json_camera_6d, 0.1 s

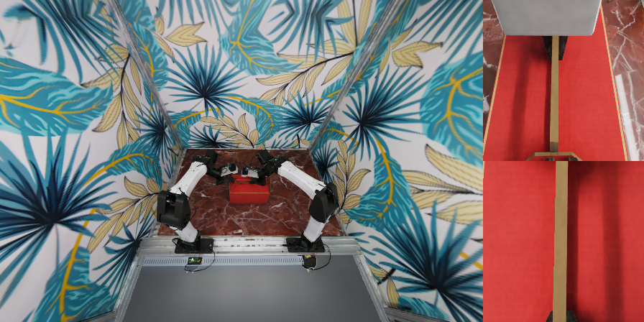R 60 128 809, -54 53 66, 0 -78 63, 5. L -52 114 785, 76 43 48, -1 76 -65, 9. Camera 890, 2 -63 -78
{"right": {"position": [0.060, 0.128, 0.809], "rotation": [-0.843, -0.339, -0.418, 0.003, -0.781, 0.625], "gripper": 0.005}, "left": {"position": [-0.052, 0.114, 0.785], "rotation": [0.649, -0.491, -0.581, -0.013, 0.756, -0.654], "gripper": 0.009}}

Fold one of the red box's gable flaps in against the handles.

{"right": {"position": [0.060, 0.123, 0.804], "rotation": [-0.841, -0.340, -0.420, 0.005, -0.782, 0.623], "gripper": 0.000}, "left": {"position": [-0.076, 0.106, 0.783], "rotation": [0.656, -0.470, -0.591, -0.010, 0.777, -0.629], "gripper": 0.008}}
